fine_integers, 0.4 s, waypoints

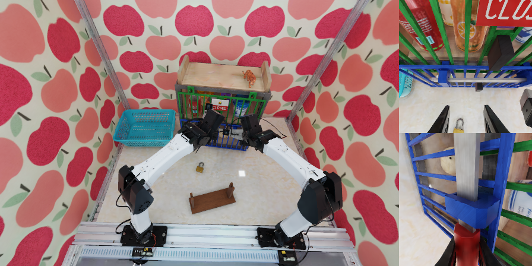R 438 -163 207, 73 -5 -69, 68 -9 73, 26. L 403 29 279, 76 -10 -64, -13 -99 0, 40. Camera -94 55 867, 62 1 -78, 2 -100 0
43821,-16271,20699,18290,16445,7419,2648,40293,2923,27915,27909,-1884,13070,3968

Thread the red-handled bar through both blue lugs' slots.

44019,-14413,20771,18362,16439,7511,0,40293,2923,27915,27909,-1884,13070,3984
